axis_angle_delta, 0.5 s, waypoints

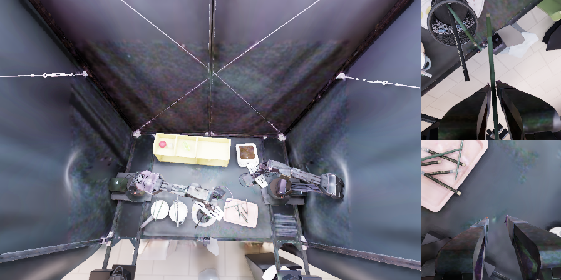R 11 -242 217, -18 31 -93, 86 51 0, 16. L -187 -3 270, -30 -3 -95, -55 -81 19, 5. Camera -216 3 1248, 44 -1 -90, 2 -100 2

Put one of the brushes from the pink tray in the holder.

right position: 0.0 0.0 0.0; rotation: -0.81 0.24 0.53 0.1; gripper: 1.6
left position: -1.2 4.5 -4.6; rotation: 0.76 0.16 0.63 15.2; gripper: 0.0
